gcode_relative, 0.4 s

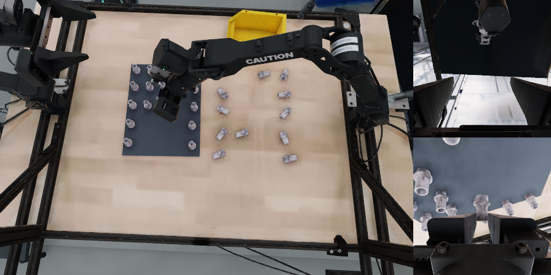R 11 130 79, -7 60 -79, -96 18 22, 15. L 0 223 362, 0 -100 -4, 100 0 1, 80. Camera -296 -3 768, 28 0 -96, 4 -100 1

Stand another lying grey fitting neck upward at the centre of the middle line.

T1 G91 G1 X-1.2 Y0.3 Z-12.9 A4.7 B-5.4 C-4.1 S0.0
